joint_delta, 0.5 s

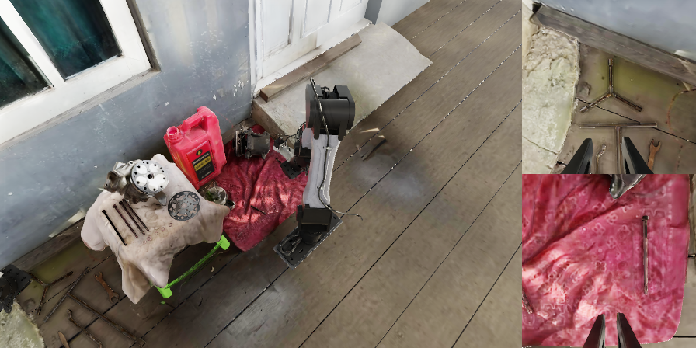R joints -45 117 34 7 -16 -41, 242 -465 103, 37 4 -93, -2 -100 -5, 13. L joints 11 120 66 -7 -4 -8, 449 407 181, 45 17 -88, 34 -94 -1, 29. Camera -120 -17 1014, 39 -34 -85, -66 -75 -1

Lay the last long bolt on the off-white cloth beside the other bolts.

R451628565588457433499 L500500500500500500501
